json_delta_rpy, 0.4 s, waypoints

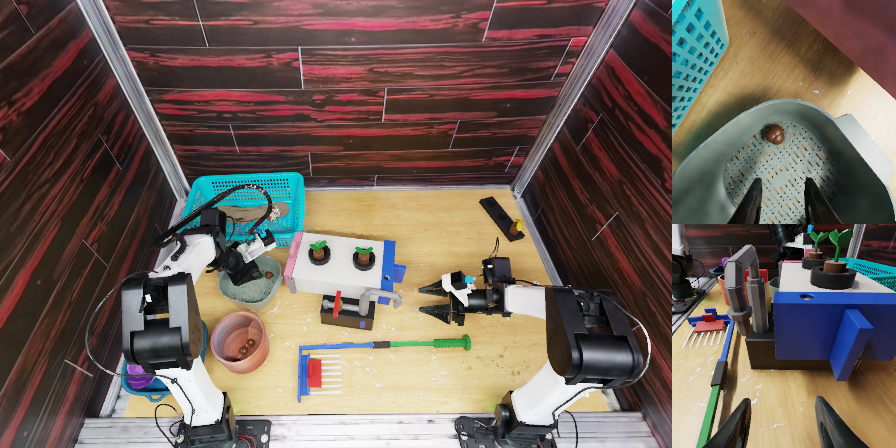R 275 -158 98, 13 97 -20, 99 -14 0, 45. L 378 272 74, 26 -38 -89, -83 -55 -1, 32. Camera -117 52 882, 63 0 -78, -1 -100 -1

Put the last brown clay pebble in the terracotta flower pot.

{"right": {"position": {"x": 0.1, "y": 0.0, "z": 0.1}, "grip": 0.48}, "left": {"position": {"x": 25.7, "y": -4.6, "z": -2.6}, "rotation": {"roll": -2.8, "pitch": -5.9, "yaw": 8.9}}}
